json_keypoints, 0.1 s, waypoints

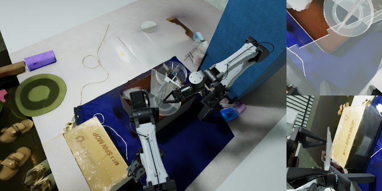R 128 73 312, 39 82 -41, 28 -53 -80, 44. L 146 182 279, 24 -42 -88, -69 -70 15, 84. Camera -99 420 1023, 39 -34 -86, -66 -75 0
{"right": {"points": [81.2, -25.5, 361.8, 118.8, 90.4, 337.7, 136.6, 56.4, 286.7]}, "left": {"points": [117.3, 231.7, 384.2, 109.4, 144.7, 286.7, 181.7, 218.3, 271.1]}}

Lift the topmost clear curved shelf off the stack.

{"right": {"points": [77.7, -20.3, 362.2, 118.3, 95.2, 341.4, 135.6, 62.5, 290.1]}, "left": {"points": [113.6, 230.3, 385.0, 109.7, 139.8, 292.0, 182.5, 205.7, 277.7]}}
